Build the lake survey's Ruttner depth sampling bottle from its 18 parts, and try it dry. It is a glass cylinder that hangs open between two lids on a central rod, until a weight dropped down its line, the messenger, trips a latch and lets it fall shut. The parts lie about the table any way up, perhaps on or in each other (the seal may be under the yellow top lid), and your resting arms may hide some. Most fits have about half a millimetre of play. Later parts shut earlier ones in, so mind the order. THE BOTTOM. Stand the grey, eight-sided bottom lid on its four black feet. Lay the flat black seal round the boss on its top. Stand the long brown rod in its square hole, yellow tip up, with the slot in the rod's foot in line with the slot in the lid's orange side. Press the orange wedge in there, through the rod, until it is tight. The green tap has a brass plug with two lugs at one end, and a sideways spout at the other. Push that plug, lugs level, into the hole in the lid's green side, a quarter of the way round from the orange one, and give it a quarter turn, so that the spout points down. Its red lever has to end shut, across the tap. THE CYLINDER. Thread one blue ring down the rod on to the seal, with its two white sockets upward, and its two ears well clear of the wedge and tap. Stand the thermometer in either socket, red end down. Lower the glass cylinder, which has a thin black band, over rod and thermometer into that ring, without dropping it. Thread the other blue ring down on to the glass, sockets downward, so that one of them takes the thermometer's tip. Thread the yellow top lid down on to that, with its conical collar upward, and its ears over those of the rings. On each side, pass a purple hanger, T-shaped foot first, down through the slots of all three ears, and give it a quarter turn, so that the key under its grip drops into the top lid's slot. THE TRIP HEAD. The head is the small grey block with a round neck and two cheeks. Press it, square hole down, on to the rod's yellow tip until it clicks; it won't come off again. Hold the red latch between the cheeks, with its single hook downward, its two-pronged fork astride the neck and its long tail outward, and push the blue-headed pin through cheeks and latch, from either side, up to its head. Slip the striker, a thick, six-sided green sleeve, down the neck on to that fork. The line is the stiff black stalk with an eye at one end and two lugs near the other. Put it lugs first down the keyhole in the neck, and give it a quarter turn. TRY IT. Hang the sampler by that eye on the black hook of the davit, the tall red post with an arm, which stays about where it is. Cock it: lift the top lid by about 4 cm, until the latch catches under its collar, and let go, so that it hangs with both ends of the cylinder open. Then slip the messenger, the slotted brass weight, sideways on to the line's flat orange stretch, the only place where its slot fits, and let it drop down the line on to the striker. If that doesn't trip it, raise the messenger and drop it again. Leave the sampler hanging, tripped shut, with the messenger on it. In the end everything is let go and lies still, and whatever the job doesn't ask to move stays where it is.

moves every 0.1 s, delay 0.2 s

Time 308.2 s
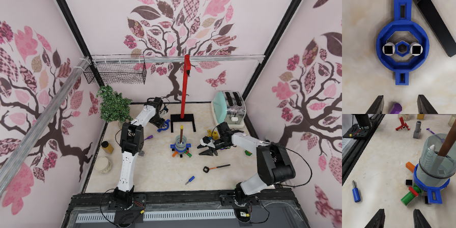C550 R538695337414550490489501599035 L471708389506599512579503439041

L498503494496499500500
L498503495497499500500
L499501497
hold
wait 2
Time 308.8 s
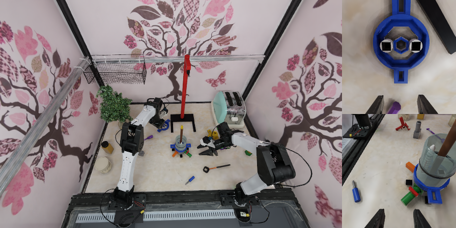C550 R538695337414550490489501599035 L471709387506599509579501439041

L500499502
L500499502
hold
hold
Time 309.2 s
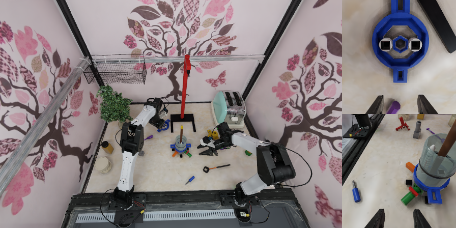C550 R538695337414550490489501599035 L471709387506599509579501439041

hold
L502506504502500499500
L504512508503499499500
L504521507
L504529504
L503532500499500500500
L503530499
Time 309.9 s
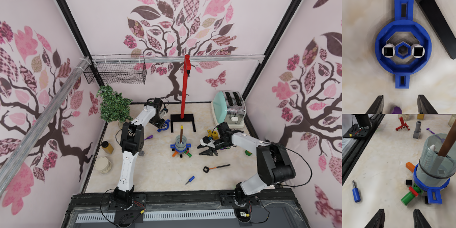C550 R538695337414550490489501599035 L471711389507599511580502440041

L503523499499501500500
L502518498
L502512498
L502508497
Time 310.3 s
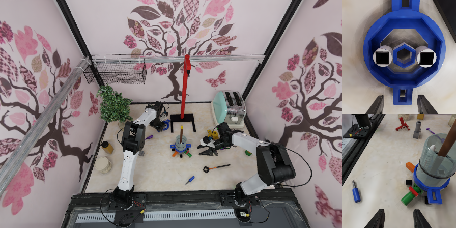C550 R538695337414550490489501599035 L471719389506599509580501440041

L503506497
L503505498
L502505497
L501504497
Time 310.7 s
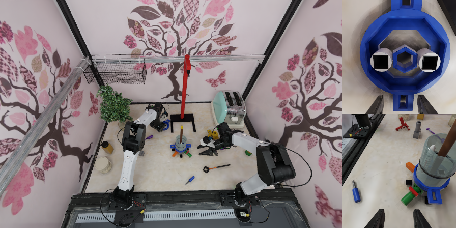C550 R538695337414550490489501599035 L471720389506599510580501440041

L501502498
hold
hold
hold
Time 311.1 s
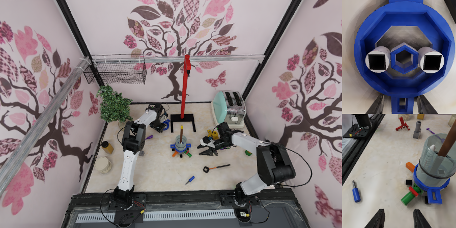C550 R538695337414550490489501599035 L471722388506599509580500440041

hold
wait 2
L500499500500500500460
L500499500500500500460
L500499500500500500477
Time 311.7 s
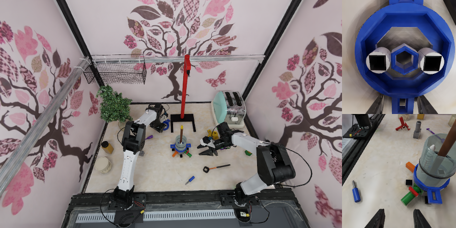C550 R538695337414550490489501599035 L471722388506599509580500440024

L500499500500500500477
L500499500500500500477
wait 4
R495487503484508497500 L499493498
R490474505467517494500 L498487497499500501490
R483453511459522493505 L503476506505503499490
R478440512458524493505 L508466517512506498490
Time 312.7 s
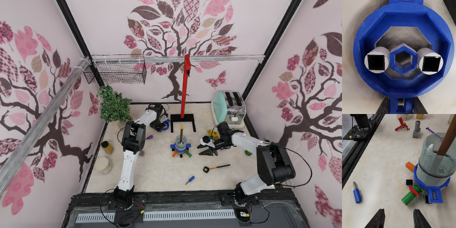C550 R538694338414550490493508599035 L471722388506599509580500440024

R477432506458525494500 L518443519522512496490
R478431501457526494500 L527421518530516494490
R480431493456526494500 L535400512538521492490
R481431490456526495500 L539392507543523492490
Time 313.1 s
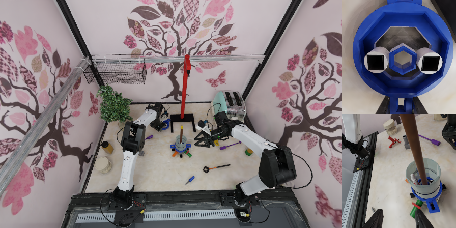C550 R531675342414551491514540590039 L472717389507599513577503436024

R484431483456526495500 L535397499544523493490
R487431478456526496500 L531403494544523494490
R490431473457526497500 L526408488545522495490
R492432469458526498500 L523408484547521495490
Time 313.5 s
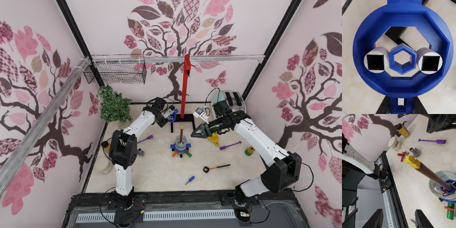C550 R524651339414550491534570563039 L483689386521587544561524425024

R493434467460525499500 L519407477548520495490
R493434468463525501500 L516405473550519495490
R490445470470520502500 L511408467551517496490
R487456472476516503500 L507412462551515496490
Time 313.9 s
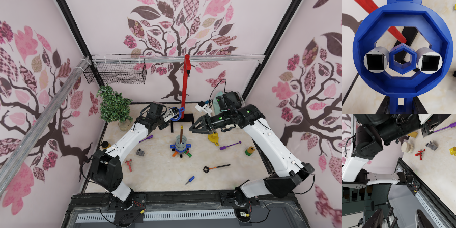C550 R520628330412548492544586525039 L488668377536565567545551427024

R486472477483511502500 L500417456552513496490
R486482482489507502500 L495419452552510495490
R490486494496505502500 L489425447552508493490
R494488501500504503500 L485428442551506492490
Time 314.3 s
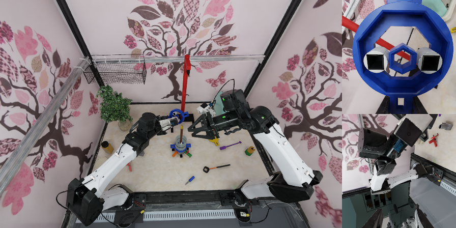C550 R516616318411545490545589498039 L490649362551533580534577446024

R497489506503504503500 L482442447545504491490
R497489506505503503500 L482452452538502491490
R497489505506502504500 L484465466528501492490
R497489505506502504500 L487473474522500493490
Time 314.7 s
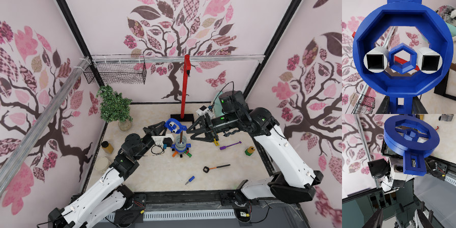C550 R515615316412545489546588491039 L487636344561497580533592479024

R497489504506501503500 L490479486515499494490
R498492502504501502500 L494482492510499495490
R499495501503500501500 L495481496508498495490
L495482496507499495490
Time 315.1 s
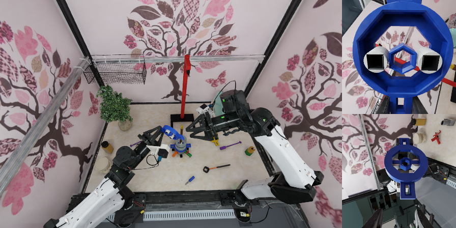C550 R514613317410544493544589493039 L484632337562482577536593493024

L495482497506498495490
L494483497506498495490
L495485498505498495490
L496488498504499496490
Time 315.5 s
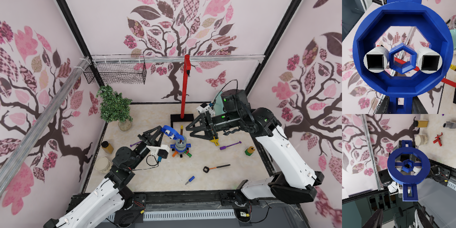C550 R514612317410543494543590495039 L484631337562480576536593495024

L497493500502499497490
L499498500
hold
L500503501
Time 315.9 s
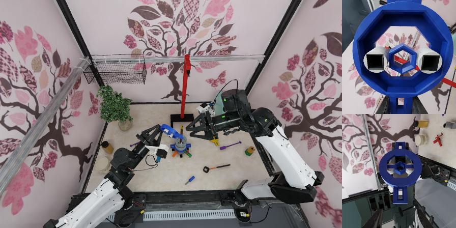C550 R514612317410543494543590495039 L483627336560474576540592500024

R500502500 L500503501
L500503501
L500502500
hold
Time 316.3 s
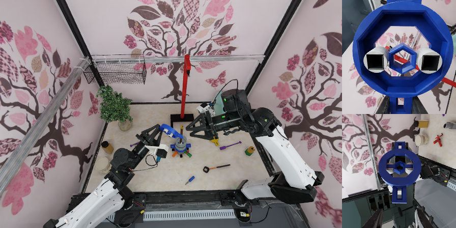C550 R514612317410543494543590495039 L483627336559473576540591501024

L500502500
L501503501
L501503501
L501502501
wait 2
R494500502501502501500
R487500505502503501500
R481503503502503502500
R477506502502502502500
R478509503
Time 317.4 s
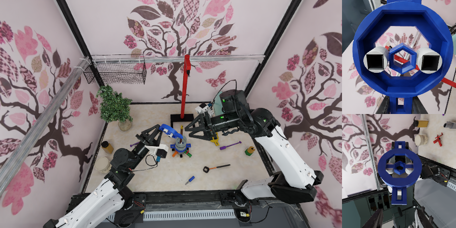C550 R512613317410543494543590496039 L483627336560474576541591500024

R481505502501502501500
R485503503
R487504503500502501500
R491505504
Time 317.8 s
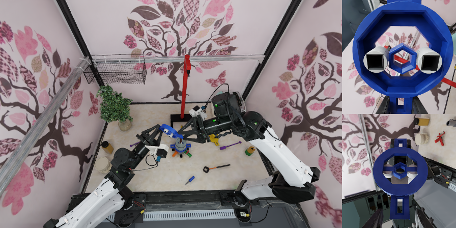C550 R506616315410544493544590497039 L483628336560474576540592500024

R494504505
R496502505
R496501504
R496501504500501500460
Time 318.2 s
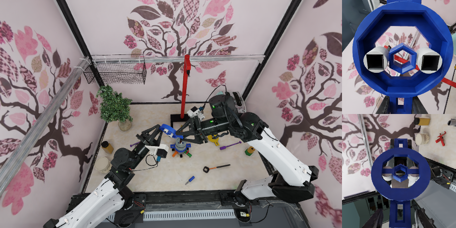C550 R505616315410544493544590496039 L483628336560474576540592500024

R496501504500501500460
R497501503500501500477
R497501503500501500477
R497501502500501500477
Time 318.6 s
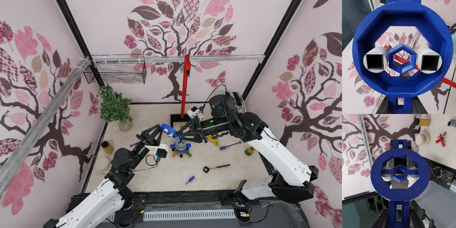C550 R504616316410544493544590496024 L483628336559474576541591499024

R497501502
R497501502
R497501502
R498501502
R498500501
R498500501
R498500501
R498501501
R498501501 L500499499501500501514
R498501501 L500499499501500501513
R498500501 L500499499501500501511
R502498499
R504496498 L501498498
R504496498 L501498498
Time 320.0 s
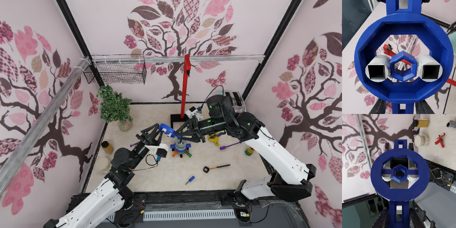C550 R503618317411544494545589495023 L483628337559475577540592500035

R504497498 L496500493
R504497498 L491503488
R503497497 L488506483
R503497498 L487511483
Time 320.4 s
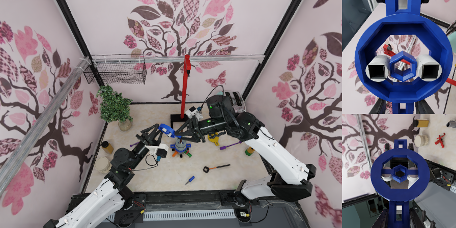C550 R503618317410544494544589495023 L482628336559475577540592500035

R503499499 L487515486497500500500
R502500499 L489522490495499502500
R502500498 L494525497493499503500
R502499498 L498522502493499503500
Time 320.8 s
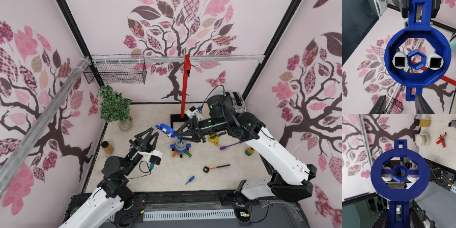C550 R503617316410544494544590496023 L478625329559468574543590504035

R501499499 L501520505494499503500
L501518505494499502500
L500516505495499502500
L500515505496499502500
